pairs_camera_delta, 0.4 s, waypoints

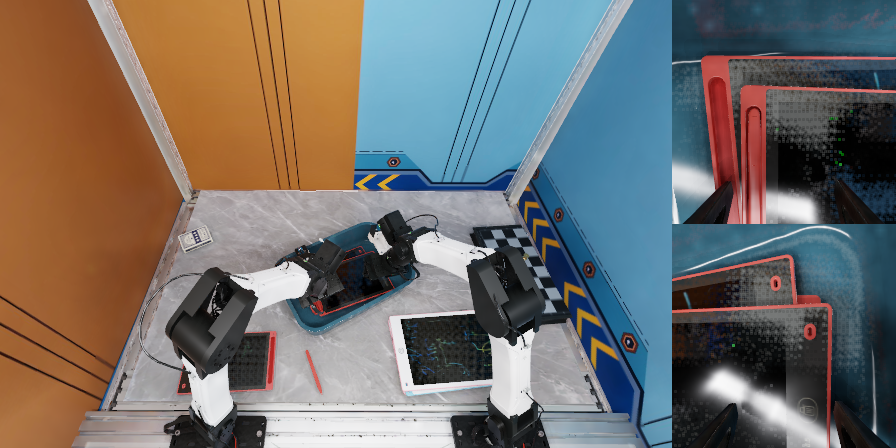R 117 139 988, -31 41 86, 91 -13 39, 71. L -43 183 947, 6 27 96, 90 -43 7, 74. Camera 875, 0 -64 -77

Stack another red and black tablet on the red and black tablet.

R: position x=-14 y=+1 z=-2 rotation rx=-0.1 ry=-1.5 rz=+0.1 grip=-1 | L: position x=+11 y=-6 z=+1 rotation rx=+0.6 ry=+4.3 rz=-1.3 grip=-1
